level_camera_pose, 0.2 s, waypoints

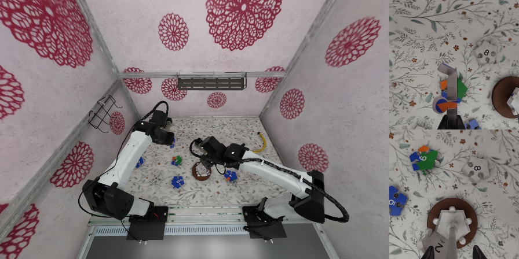R 47 603 295, -38 84 38, 71 0 70, 37. L -146 570 387, 18 91 38, 97 -10 -22, 8. Camera 799, 0 77 64, 100 0 0
R512651324462584538571500570037 L464643347518591538597490478008

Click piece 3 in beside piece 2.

R512651324462585538571501570000 L464643347518591537597489478000
